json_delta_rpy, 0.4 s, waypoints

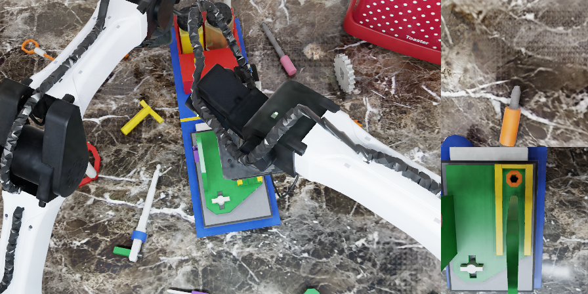R 256 -45 153, 26 3 -97, 16 -99 1, 35. L 528 163 66, 42 34 -84, 23 -94 -27, 23. Camera 1 -2 853, 36 1 -93, 0 -100 -1

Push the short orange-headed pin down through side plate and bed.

{"left": {"position": {"x": 18.7, "y": 13.1, "z": -19.0}, "rotation": {"roll": -0.4, "pitch": -0.7, "yaw": -10.2}, "grip": 0.25}}
